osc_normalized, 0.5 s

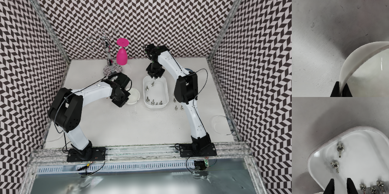R 453 -90 111, 14 4 -99, -51 -85 -11, 20. L 298 102 68, 20 -19 -96, 73 -63 27, 6. Camera -184 -2 891, 53 -3 -85, -4 -100 1

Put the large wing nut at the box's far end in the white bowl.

[0.012, 0.012, -0.003, -0.008, 0.010, -0.012, 0.56, 0.000, 0.000, 0.000, 0.000, 0.000, 0.000, 1.00]
